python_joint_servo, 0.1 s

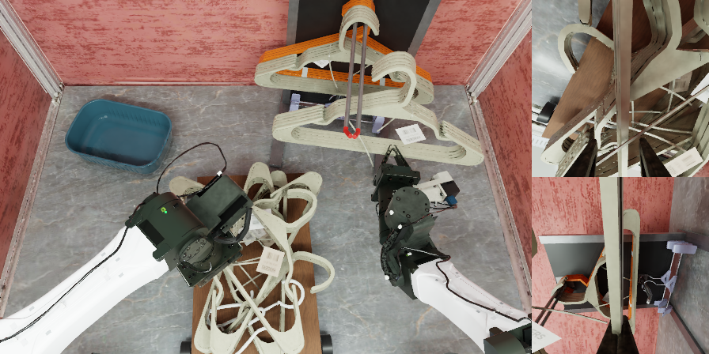R joints 18 81 33 43 25 92, 415 -248 214, 99 -13 -10, -10 1 -100, 4. L joints -46 88 84 -76 2 -83, 205 85 189, 8 -14 -99, 59 -79 16, 39. Camera 10 7 913, 45 -1 -89, -1 -100 1
right.servo_j([0.307, 1.413, 0.570, 0.751, 0.441, 1.614])
right.gripper.move(0.004)
left.servo_j([-0.794, 1.542, 1.465, -1.329, 0.035, -1.440])
left.gripper.move(0.039)

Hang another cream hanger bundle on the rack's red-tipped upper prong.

right.servo_j([0.336, 1.539, 0.645, 0.828, 0.471, 1.618])
right.gripper.move(0.000)
left.servo_j([-0.798, 1.547, 1.414, -1.286, 0.029, -1.443])
left.gripper.move(0.040)
